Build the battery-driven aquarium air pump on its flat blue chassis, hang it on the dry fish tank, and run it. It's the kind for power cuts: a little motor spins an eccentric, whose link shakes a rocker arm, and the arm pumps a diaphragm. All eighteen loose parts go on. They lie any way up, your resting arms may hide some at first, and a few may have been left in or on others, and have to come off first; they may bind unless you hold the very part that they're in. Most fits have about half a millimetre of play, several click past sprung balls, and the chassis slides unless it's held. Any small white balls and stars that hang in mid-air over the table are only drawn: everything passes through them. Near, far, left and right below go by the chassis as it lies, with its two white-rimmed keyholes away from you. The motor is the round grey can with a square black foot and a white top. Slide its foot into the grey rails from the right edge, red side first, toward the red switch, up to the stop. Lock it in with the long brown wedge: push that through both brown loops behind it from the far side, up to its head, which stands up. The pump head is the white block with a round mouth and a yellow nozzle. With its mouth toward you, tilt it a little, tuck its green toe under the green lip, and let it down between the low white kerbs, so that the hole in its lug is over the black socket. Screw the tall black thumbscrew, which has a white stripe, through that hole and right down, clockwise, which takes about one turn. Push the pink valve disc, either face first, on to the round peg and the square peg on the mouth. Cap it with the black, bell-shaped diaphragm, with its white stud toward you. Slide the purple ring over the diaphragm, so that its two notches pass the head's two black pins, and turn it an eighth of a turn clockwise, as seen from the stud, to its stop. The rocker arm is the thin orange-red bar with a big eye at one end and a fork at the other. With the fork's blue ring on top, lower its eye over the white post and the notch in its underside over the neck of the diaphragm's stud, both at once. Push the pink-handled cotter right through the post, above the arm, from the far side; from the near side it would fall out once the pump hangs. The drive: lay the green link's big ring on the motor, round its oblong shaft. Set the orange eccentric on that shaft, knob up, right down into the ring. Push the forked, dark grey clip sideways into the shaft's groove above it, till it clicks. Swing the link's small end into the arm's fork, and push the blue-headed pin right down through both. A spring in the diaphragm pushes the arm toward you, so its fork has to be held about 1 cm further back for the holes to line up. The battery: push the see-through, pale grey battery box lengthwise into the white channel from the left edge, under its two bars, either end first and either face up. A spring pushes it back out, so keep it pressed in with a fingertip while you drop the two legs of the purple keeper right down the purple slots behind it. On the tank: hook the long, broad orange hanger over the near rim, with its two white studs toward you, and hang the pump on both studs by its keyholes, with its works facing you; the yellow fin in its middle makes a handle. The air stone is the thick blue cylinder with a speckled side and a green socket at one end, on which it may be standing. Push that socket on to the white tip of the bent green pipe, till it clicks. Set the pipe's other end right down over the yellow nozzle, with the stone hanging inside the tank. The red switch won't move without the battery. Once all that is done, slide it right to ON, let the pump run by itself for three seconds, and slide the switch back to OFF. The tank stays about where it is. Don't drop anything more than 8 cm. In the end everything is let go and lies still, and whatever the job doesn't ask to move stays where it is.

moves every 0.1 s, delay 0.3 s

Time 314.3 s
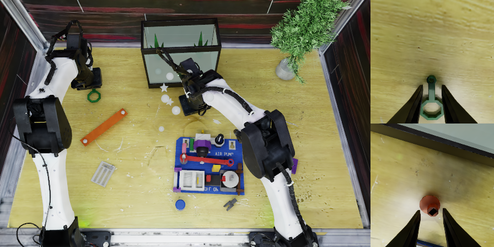C566 R511707360490597522594502534042 L418711386496596527599500515033

R502503502
R502503502
R502503502
R502503501
R502503500
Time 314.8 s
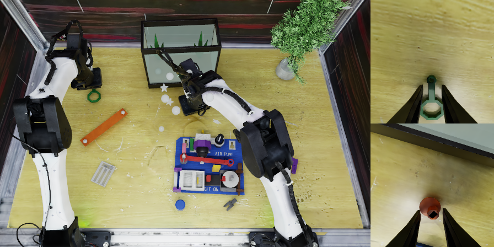C566 R511708361490597523594502534042 L418711386496596527599500515033

R502504499
R502504498
R501503498
R501502498
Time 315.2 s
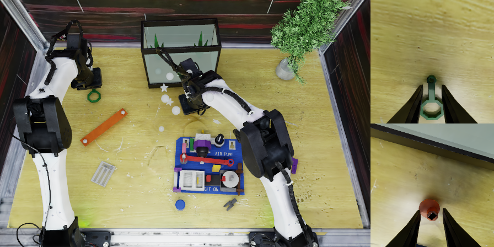C566 R511708362491596525594501533042 L418711386496596527599500515033

hold
hold
hold
hold
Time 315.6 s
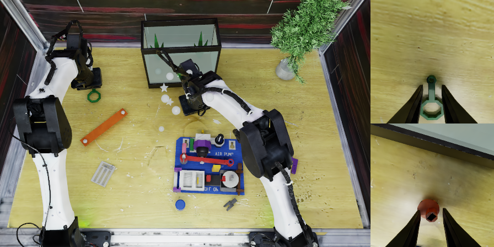C566 R511709361491597524594500533042 L418711386496596527599500515033

R500499500500499500473
R500499500500499500473
R500499500500499500486
hold
hold
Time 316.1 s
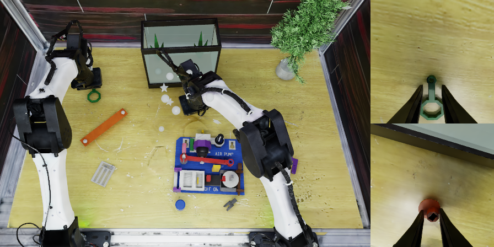C566 R511709361491597524594500533024 L418711386496596527599500515033

hold
R500499500500500501506
hold
L500501499499500500474
L500501499499500500474
L501501499499500500487
L501501499
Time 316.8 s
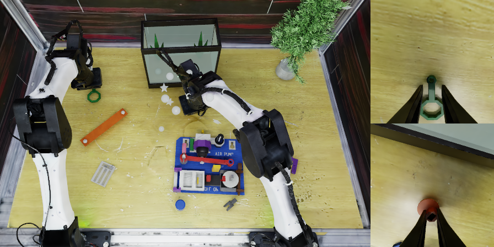C566 R511709361491597524594500533019 L418711386496596527599500515027

L501501499
hold
R501490497499500500500 L500501499499500499504
R502481495498499499500
R503478489495496501500
R502474486493493503500
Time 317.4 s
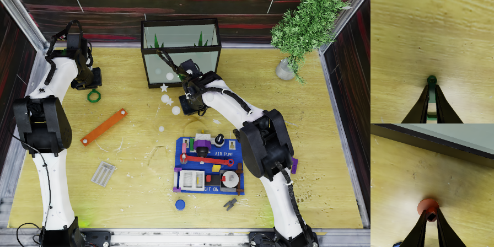C566 R511709361491597524594500533019 L418711386496596527599500515011

R515469482492492506500 L501492497
R529462477490493508500 L501483496498500500500
R546456472491497508500 L503478490498501500500
R555452471492500509500 L506473486498501500500
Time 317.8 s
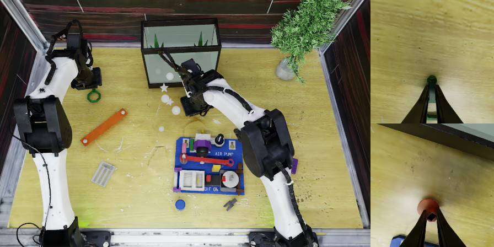C566 R513708358491598517593502536019 L418711386496596526599500515011

R556455467493502509500 L518469473498503500500
R553459464494503509500 L528463458496505500500
R550464458494504509500 L543459450496509500500
R548467454495505509500 L552456454498511500500
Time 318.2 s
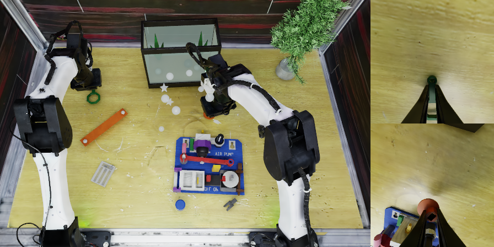C566 R528701352486599507593510535019 L418711384496597522599501515011

R545469450496506509500 L555456461501512500500
R543472447497507509500 L555457463502512500500
R538476443497508509500 L554461463502512500500
R534480440497509510500 L554463463502513500500
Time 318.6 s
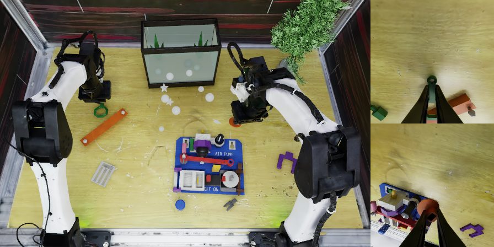C566 R550692339479598501595520523019 L432707366498600510600502505011

R528485436497510510500 L554465462503514500500
R523489433498511510500 L554466463503514500500
R515496431499512510500 L554467463504514500500
R510501430499513510500 L554467464504515500500
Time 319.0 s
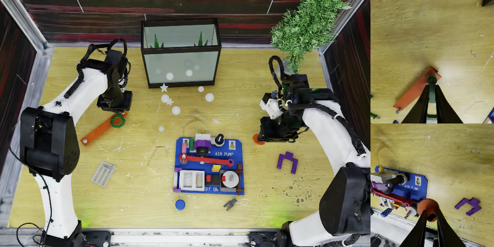C566 R566687321472596500596528509019 L451701353499600506599502488011

R502506437500512510500 L553468464505515500500
R497508444500512509500 L553468464505515499500
R492508459501509508500 L553468465506515499500
R491506469501507507500 L554466467506515498500
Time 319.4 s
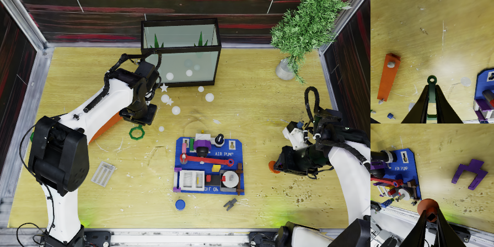C566 R574689299466594504593535491019 L471698341499600504595502470011

R492501484501503505500 L557464470508515496500
R493497492501500504500 L558464473508515495500
R493495497501498503500 L558470472508514495500
R493495498501498503500 L557476471507513496500
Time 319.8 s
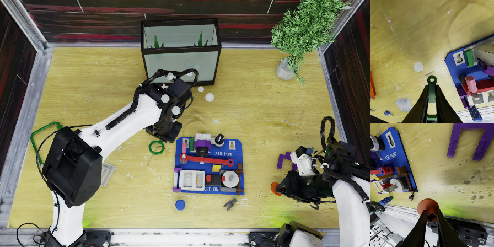C566 R575693285462592509590539480019 L491695327499600504587503451011

R494495497501499503500 L557482471506513496500
R494495498501499503500 L558485471505512496500
R495496498 L559485473506511494500
R496497498 L560485474506511493500
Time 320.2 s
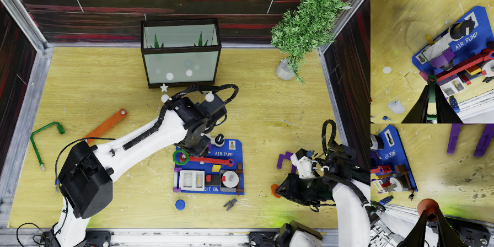C566 R574693284461592510589540480019 L511689316505600509577502436011

R498498499 L559487479506509492500
L559489484507508491500
L549493494506505491500
L539495501506503492500
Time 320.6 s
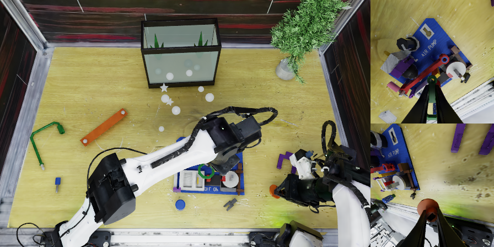C566 R573692284459591510588542480019 L532689305510599510566501425011

L523498505505500494500
L512500507504499495500
L506494506504499495500
L506490506504499495500
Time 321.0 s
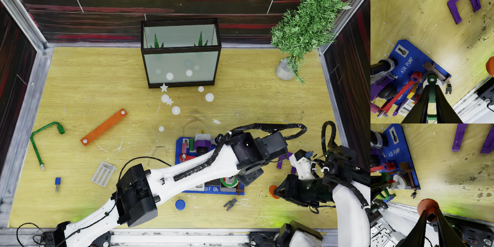C566 R573692283458590510588543480019 L548692301517598512560499420011

L506484506504499494500
L506481506504499494500
L506481506504499494500
L506481506504500495500
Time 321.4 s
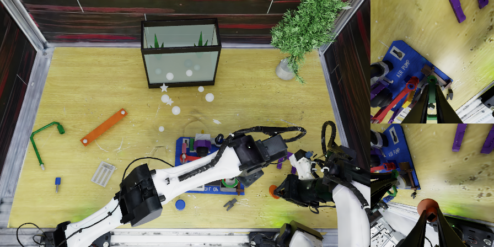C566 R573692283458590510588543480019 L548696301516598512561500420011

L505482505504500495500
L504482504503500495500
L503483503502500496500
L502485502502500497500
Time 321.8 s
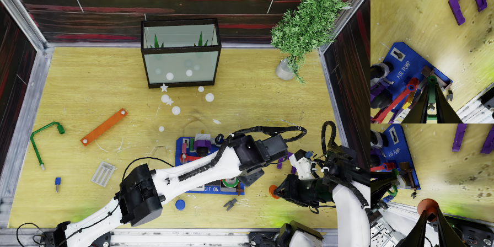C566 R573692283458590510588543480019 L549696302517598513561500421011

L501491501
L501496501
L500499500
hold
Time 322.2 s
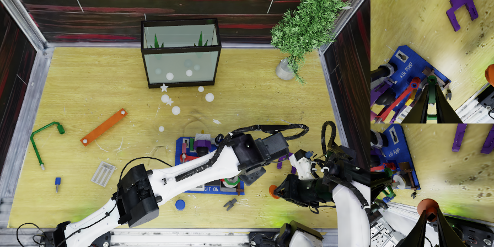C566 R573692283458590510588543480019 L550693302520597515561500421011

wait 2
L501504500
L501509501
L500513503501500499500
L499517504
L498514504
L500511504
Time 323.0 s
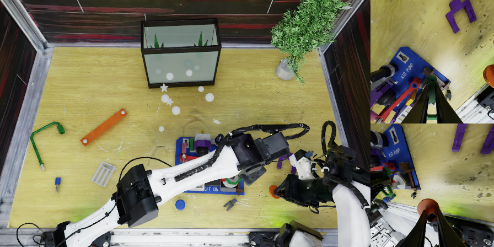C566 R573692283458590510588543481019 L550692303521596516561500421011

L498510504
L496510503
L497508503
L497509503
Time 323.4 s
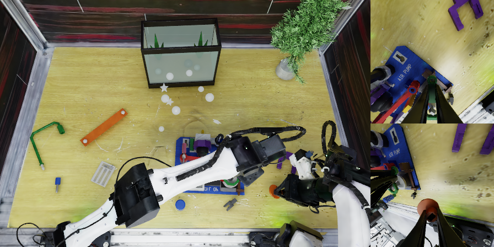C566 R573692284459590510588543481019 L550696303521596516561500421011

L497510503
L495511503
L496509503
L497506503
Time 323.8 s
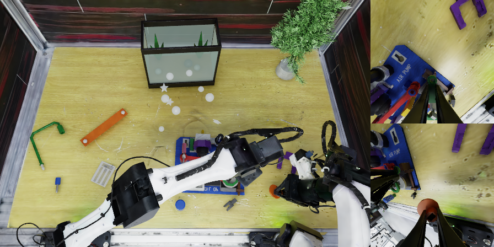C566 R573692284459590510588543481019 L549698303522596517561500421011

L498504502
L498504501
L497504501
L497504501
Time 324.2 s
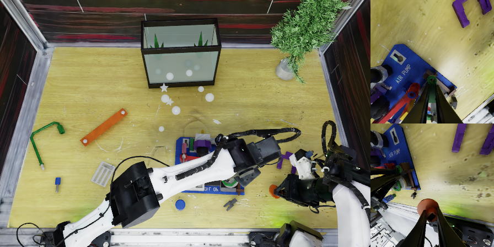C566 R573692284459590510588543481019 L549699303522596517561500421011

L498503501
L499501501
hold
hold
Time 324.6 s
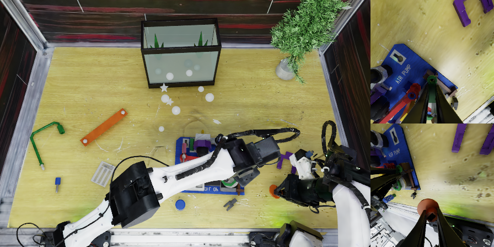C566 R573692284459591510588543481019 L548700303521596517561500421011

hold
L501501498
L502502496501500499500
L502502496
L501501496
L503499498
L502499498
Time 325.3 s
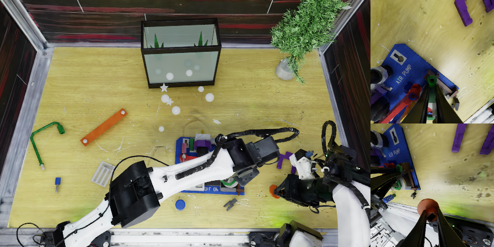C566 R573692284459591510588542481019 L548701304521596517561500421011

L502499497
L502499497
L501500497
L501500497
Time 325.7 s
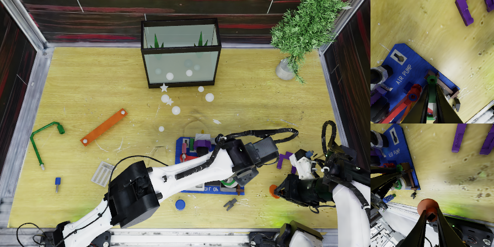C566 R573692284459591510588542481019 L548701304522596517561501421011

L501500497
L501500498
hold
hold
hold
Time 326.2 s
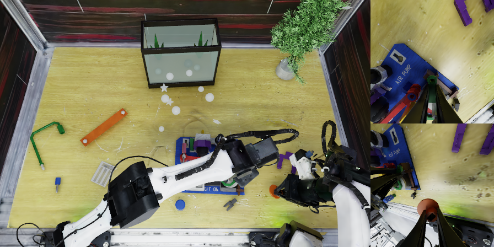C566 R573692284459591510588542481019 L548701303522596518561501421011

L500500501500500500514
L500500500500500500510
L500500500500500500506
hold
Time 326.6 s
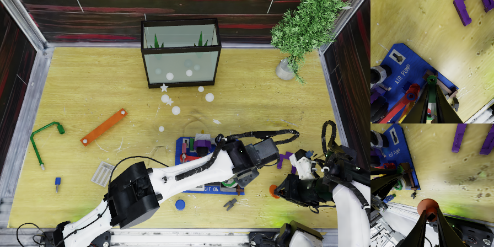C566 R573692284459591510588542481019 L548701303522596518561500421013

L496492498499500501500
L493484496
L493473495500501500500
L494465495501502498500
L496460504506515490500
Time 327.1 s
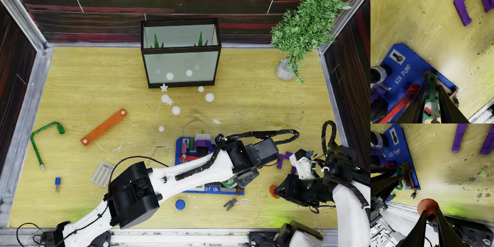C566 R573692284459591510588542481019 L548701303522596518561500421022

L498459513511528483500
L486468516516537481500
L482474521520541479500
L475485517524541480500
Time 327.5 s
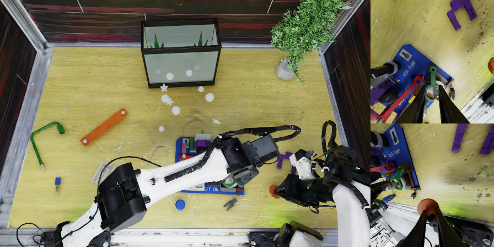C566 R573692284459591510588542481020 L545690302527594519557500418022

L475490510527542480500
R500498502503497496500 L472496501529541482500
R499495505507493492500 L470498496531539483500
R495491512513484486500 L472501493529534485500
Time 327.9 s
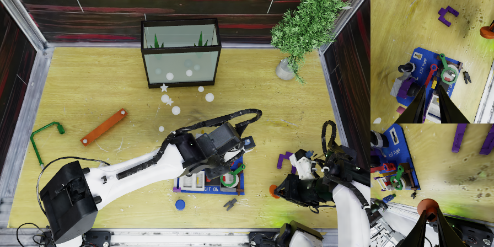C566 R573692284459591510588542481020 L533685306544587520532506405022

R492487519516478483500 L474505491525529488500
R485486524518473482500 L484506493518522491500
R480485528518472482500 L489509493512516494500
R470485528518471484500 L499504496508511495500
